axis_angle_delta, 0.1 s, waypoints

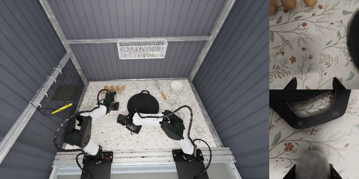R 185 49 28, 15 -10 -98, -51 -86 2, 44. L 379 217 81, 59 -10 -80, -18 -98 -1, 54. Camera -132 45 890, 64 0 -77, -2 -100 -2

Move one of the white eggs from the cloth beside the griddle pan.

right position: -0.1 -0.1 -0.1; rotation: -0.35 0.94 0.01 0.3; gripper: 5.7
left position: 0.0 0.1 0.0; rotation: -0.40 0.21 0.89 0.7; gripper: 5.4
